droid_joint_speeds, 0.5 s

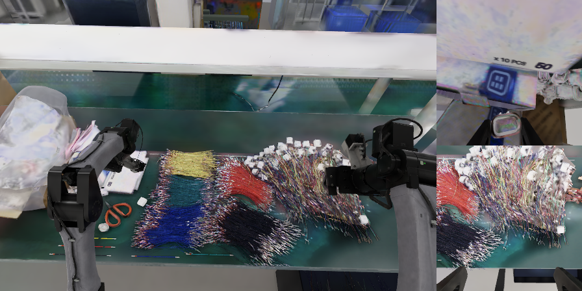R joints -13 76 98 -84 -5 -11, 276 -355 303, 46 -1 -89, -1 -100 1, 92. L joints -1 125 108 -61 -40 89, 466 411 111, 16 65 -75, -98 2 -19, 33. Camera -70 -17 820, 68 0 -74, 2 -100 2

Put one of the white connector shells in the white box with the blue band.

[0.00, 0.00, 0.00, 0.00, 0.00, 0.00, 0.00, 0.01, 0.18, 0.24, -0.02, -0.09, 0.19, 0.68]
